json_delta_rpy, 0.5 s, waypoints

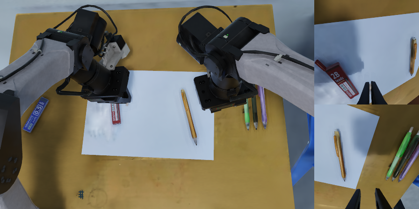R 274 -57 92, 0 0 -100, 25 -97 0, 24. L 306 150 43, -7 -42 -90, -14 -89 43, 5. Camera -6 15 871, 34 7 -94, 1 -100 -7

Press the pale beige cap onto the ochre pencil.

{"right": {"position": {"x": -0.9, "y": 51.8, "z": -14.4}, "rotation": {"roll": -0.8, "pitch": 0.6, "yaw": -1.2}, "grip": 0.26}, "left": {"position": {"x": 22.3, "y": -3.4, "z": 38.6}, "rotation": {"roll": -19.6, "pitch": -3.6, "yaw": 3.3}, "grip": 0.00}}
